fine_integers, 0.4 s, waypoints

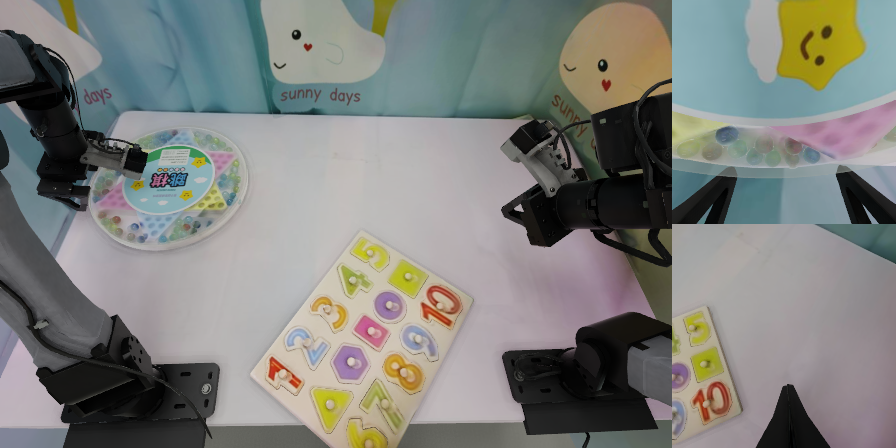R 213 -224 122, 48 28 -83, 50 -87 0, 0. L 350 489 27, -5 22 -98, -99 -10 3, 92. Camera -59 55 546, 52 -4 -86, -4 -100 2
21289,-22412,12163,-27719,-7459,-8468,0,34988,48900,2661,-22215,20207,2780,9200

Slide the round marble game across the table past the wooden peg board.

21288,-22412,12163,-27720,-7451,-8467,0,35748,44336,2164,-22589,20578,1746,9200
